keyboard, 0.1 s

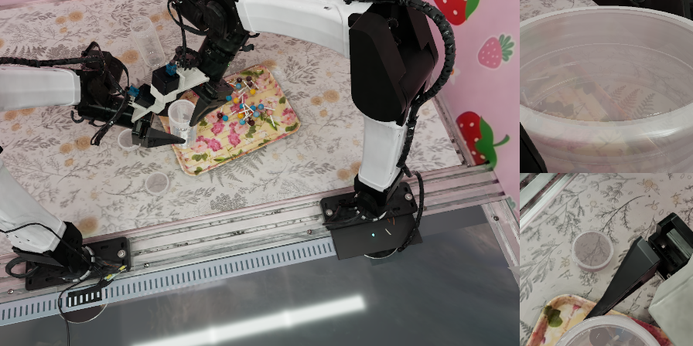R -140 542 338, -55 70 -46, -72 -12 68, 56. L -160 615 341, 94 32 -11, -14 5 -99, 54. Camera 710, 1 93 36, 100 -1 0

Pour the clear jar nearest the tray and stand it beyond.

R> a1 r3 w1 x16 L> x15
